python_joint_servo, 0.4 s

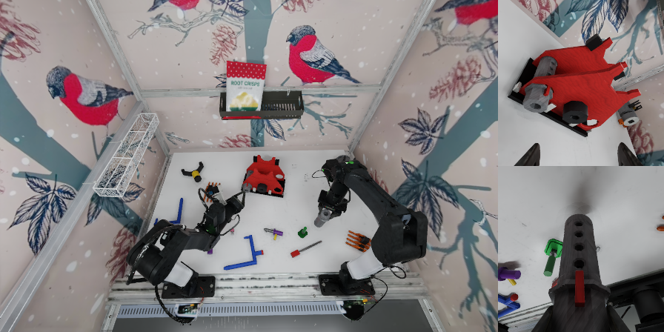R joints 9 90 77 -86 -8 36, 230 -248 155, -19 11 -98, -48 -88 -1, 38. L joints -33 85 17 57 -3 -54, 334 111 143, 86 -46 -21, -14 -60 79, 60. Camera -124 54 897, 64 1 -77, -1 -100 -2
right.servo_j([0.154, 1.567, 1.341, -1.500, -0.132, 0.636])
right.gripper.move(0.038)
left.servo_j([-0.571, 1.491, 0.304, 0.997, -0.051, -0.945])
left.gripper.move(0.060)

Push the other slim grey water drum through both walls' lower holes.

right.servo_j([0.715, 1.369, 1.156, -1.116, 0.325, 1.085])
right.gripper.move(0.025)
